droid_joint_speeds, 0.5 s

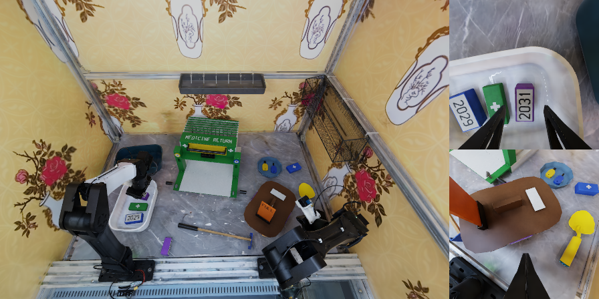R joints -67 62 41 -76 -41 -101, 149 -375 121, 57 34 -75, 52 -86 0, 0. L joints -6 100 65 -51 -20 -82, 317 327 55, 8 32 -94, 97 -24 -1, 57. Camera -130 -64 895, 64 -2 -77, -2 -100 1

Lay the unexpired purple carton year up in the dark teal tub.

[0.00, 0.00, 0.00, 0.00, 0.00, 0.00, 1.00, 0.00, 0.04, -0.06, 0.10, 0.00, 0.00, 0.38]
